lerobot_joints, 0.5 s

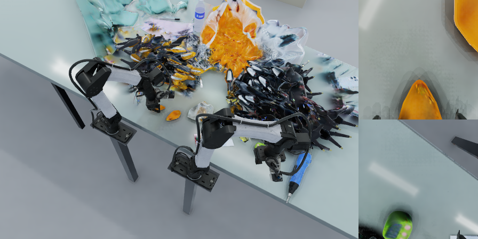R joints -59 94 79 -75 0 86, 150 -480 134, 0 1 -100, -58 82 1, 65. L joints -23 81 38 -33 11 36, 226 104 24, 15 -26 -95, -86 -51 0, 60. Camera -410 -376 1157, 46 26 -85, 50 -87 1
{"right_j1.pos": -59.5, "right_j2.pos": 94.4, "right_j3.pos": 78.5, "right_j4.pos": -75.0, "right_j5.pos": 0.3, "right_j6.pos": 85.7, "right_grip.pos": 71, "left_j1.pos": -22.7, "left_j2.pos": 81.5, "left_j3.pos": 37.7, "left_j4.pos": -32.7, "left_j5.pos": 10.6, "left_j6.pos": 35.6, "left_grip.pos": 65}

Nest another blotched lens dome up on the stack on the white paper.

{"right_j1.pos": -59.5, "right_j2.pos": 94.4, "right_j3.pos": 78.5, "right_j4.pos": -75.0, "right_j5.pos": 0.3, "right_j6.pos": 85.7, "right_grip.pos": 72, "left_j1.pos": -23.6, "left_j2.pos": 82.8, "left_j3.pos": 37.8, "left_j4.pos": -32.6, "left_j5.pos": 9.3, "left_j6.pos": 33.8, "left_grip.pos": 65}
